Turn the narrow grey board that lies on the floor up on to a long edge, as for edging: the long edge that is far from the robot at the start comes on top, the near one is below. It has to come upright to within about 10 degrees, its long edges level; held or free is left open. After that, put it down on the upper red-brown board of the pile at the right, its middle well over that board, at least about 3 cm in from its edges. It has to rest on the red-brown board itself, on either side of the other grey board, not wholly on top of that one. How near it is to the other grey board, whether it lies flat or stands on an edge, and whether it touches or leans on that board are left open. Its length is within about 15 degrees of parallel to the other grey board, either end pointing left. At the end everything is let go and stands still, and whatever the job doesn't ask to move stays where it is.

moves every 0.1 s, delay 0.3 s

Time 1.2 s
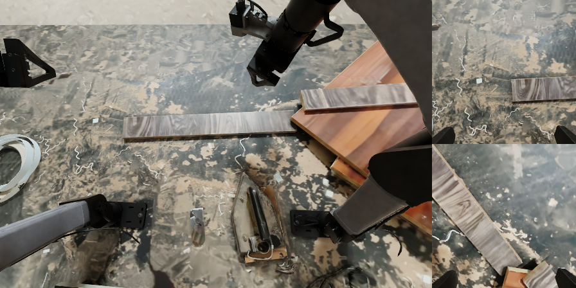C573 R520593326491598517545489589092 L412570307502588548600498498092

R446556477496473491500
R451560477496475492500
R466559480496481493500
R481560482495486492500
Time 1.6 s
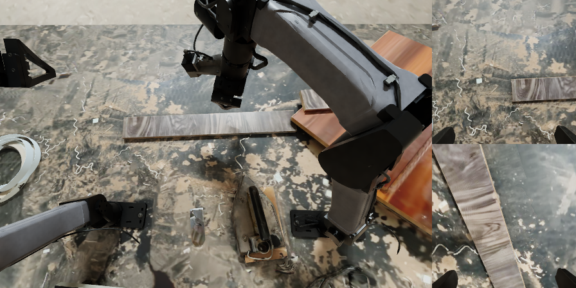C573 R499609318496600508515492599092 L412570307502588548600498498092

R494548488496492493500
R500536493497495494500
R500521496499497496500
R500514496499497497500
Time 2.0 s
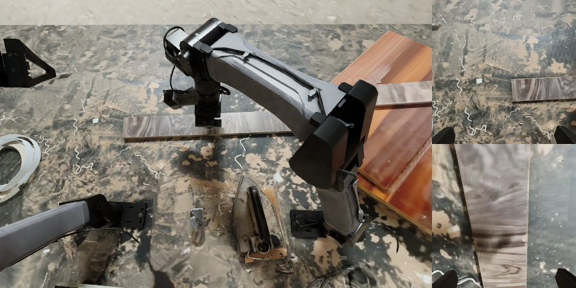C573 R490626311501600504498496600092 L412570307502588548600498498092

R501511495498497497500
R502511494498497497500
R503510493498498496500
R503510493497498496500
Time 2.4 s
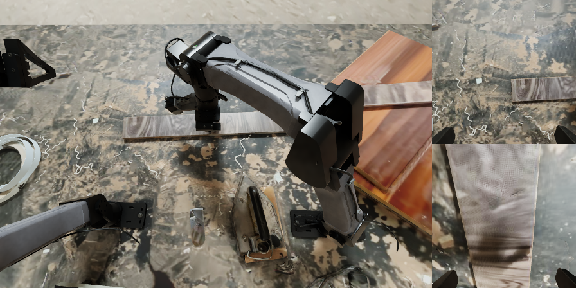C573 R489628312501600505498495600092 L412570307502588548600498498092

R503508493498498496500
R502508493498498496500
R502508493498498496500
R502508493497498497500
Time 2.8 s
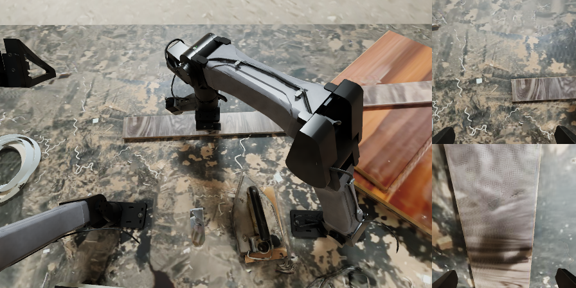C573 R489629312501600505497495600092 L412570307502588548600498498092

R502508493497498497500
R502508493497498497500
R502508493497498497500
R502508493497498496500
R502508493497498496500
R502508493497498496500
R502508493497498497500
R502507493497498497500
R502506493498498497500
R502505493498498497500
R502506493498498497500
R502506494498498497500
R503506494498498497500
R503505494498498497500
R503505494498499497500
R503508495498498497500
R503511497498498497500
R503512497498498497500
R503515497498498497500
R503517497498499497500
R503516497498499497500
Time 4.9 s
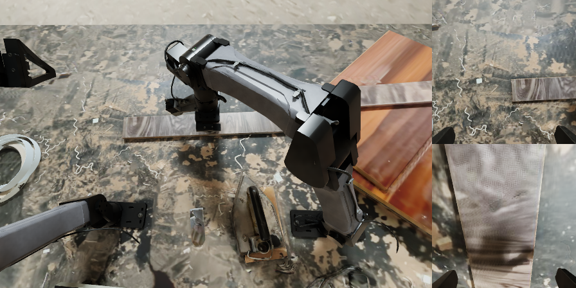C573 R489630312502600505496495600092 L412570307502588548600498498092

R503517497498499497500
R503517497498499498500
R504517496498499498500
R503517496498499498500
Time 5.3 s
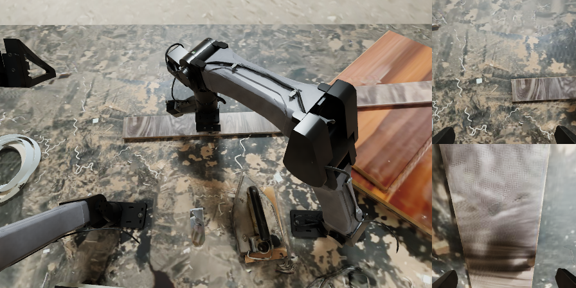C573 R489632312502600504496496600092 L412570307502588548600498498092

R503516497
R502514498
R503516497
R503516497
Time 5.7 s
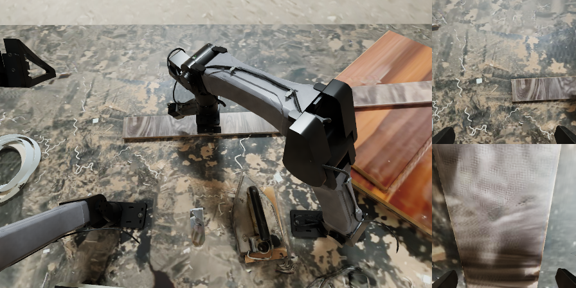C573 R489635312502600504495496600092 L412570307502588548600498498092

R504517497498499497500
R503517497498499497500
R503517497498499498500
R504516496498499498500
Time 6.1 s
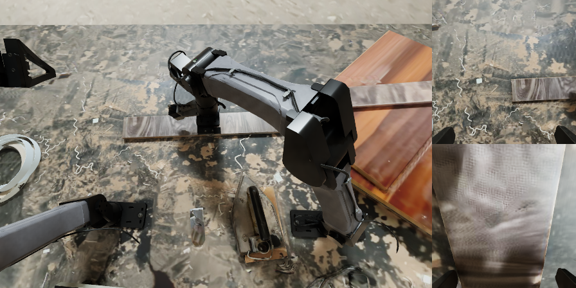C573 R489637312502600504495496600092 L412570307502588548600498498092

R504517496498499498500
R503516497
R503515497
R504517497498499498500
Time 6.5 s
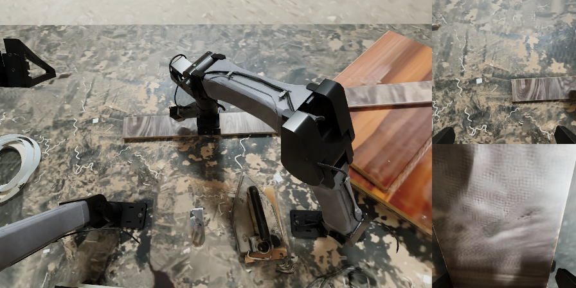C573 R489640312502600504495496600092 L412570307502588548600498498092

R504518496498499497500
R500500500500500500500
hold
R500500500
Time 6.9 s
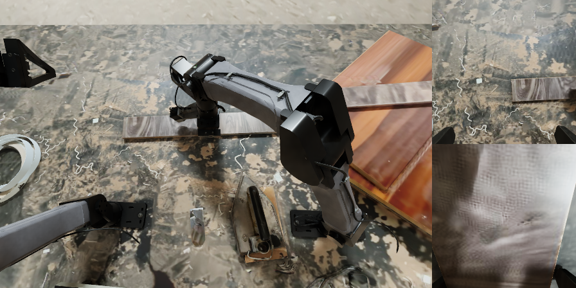C573 R489641312502600505495496600092 L412570307502588548600498498092

R500499500
R501498500
R501497500
R500496500
R500496500
R500496501500500500460
R500496501500500500460
R500496501501500500460
R500496501501500500460
R500496501500500500460
R500496501
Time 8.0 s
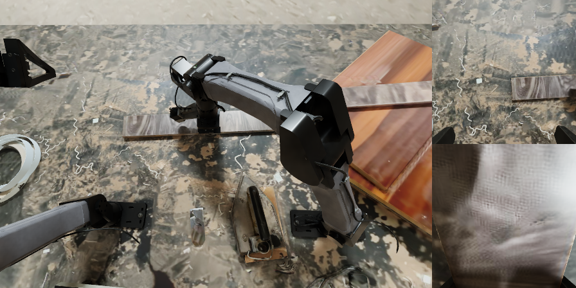C573 R489641312502600505495496600076 L412570307502588548600498498092

R500496501
R500496501
R500496501
R493495501499500499490
R486494500498500498490
R475486500499500498490
R469479495
R473464495514500498490
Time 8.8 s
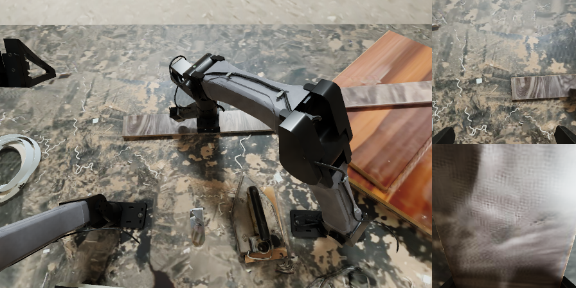C573 R488641313502600505495496600076 L412570307502588548600498498092

R482451496529500498490
R493443502541500499490
R493429517552499503490
R493425531559499507490
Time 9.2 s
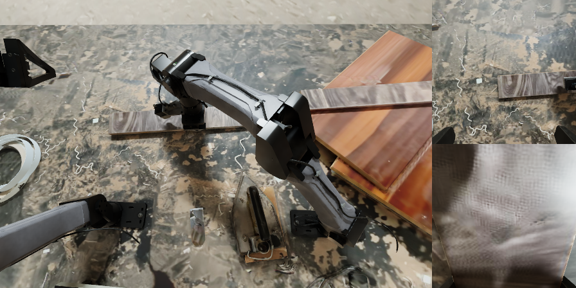C573 R477640314502599510493490599076 L412570307502588548600498498092

R491426539562499510490
R487429541561500513490
R485428540560501514490
R485430536556502514490
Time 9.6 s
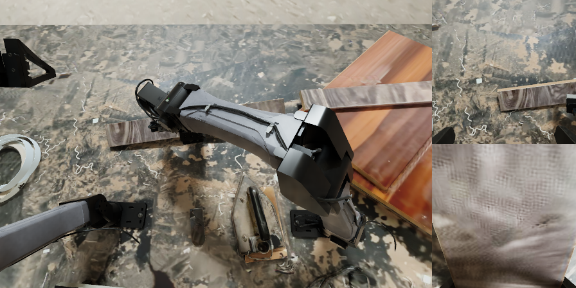C573 R478633310505590544485457589076 L412570307502588548600498498092

R487431531553503514490
R491432526549504513490
R495433521546506513490
R498435518542507512490
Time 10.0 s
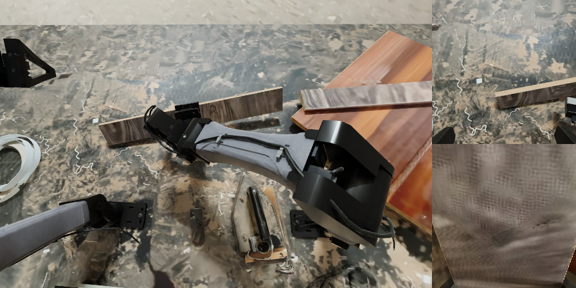C573 R476629316496564577482424562076 L412570307502588548600498498092

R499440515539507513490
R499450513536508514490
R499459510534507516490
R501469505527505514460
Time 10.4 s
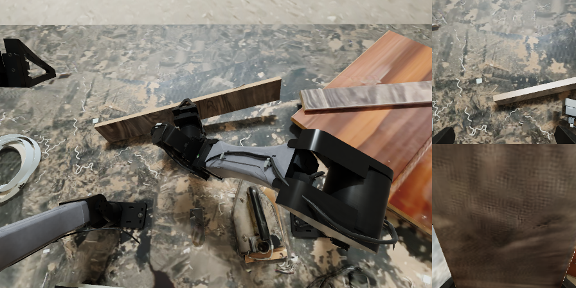C573 R474624319491536593481408534076 L412570307502588548600498498092

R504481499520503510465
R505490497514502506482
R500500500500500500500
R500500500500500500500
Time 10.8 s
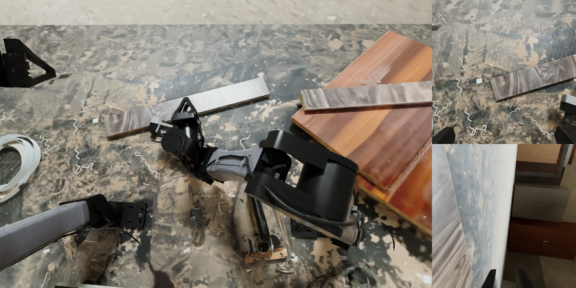C573 R473617323492506600489401505000 L412570307502588548600498498092

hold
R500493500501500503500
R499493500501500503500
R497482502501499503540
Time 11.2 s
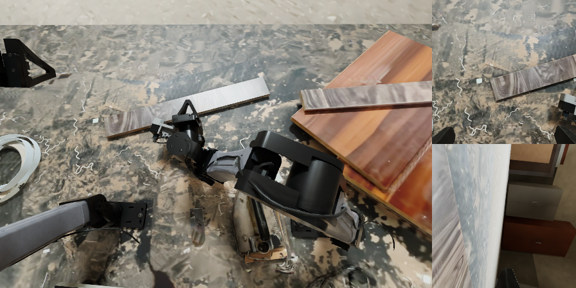C573 R473618323492504600487401503000 L412570307502588548600498498092

R495472504500498502540
R481462516495492500540
R466450527491486500540
R458451536485481501540
R461466539479479499526
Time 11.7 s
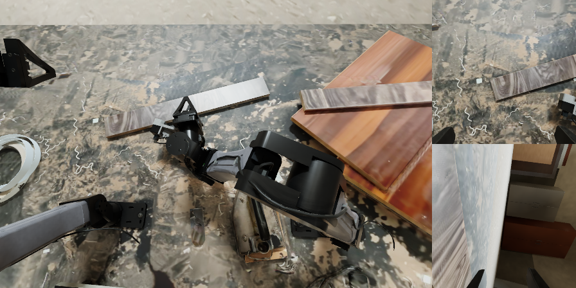C573 R472619323492507599483402505043 L412570307502588548600498498092

R470492532471477496510
R476511523464476494500
R486524510457477496500
R494534501453478497500
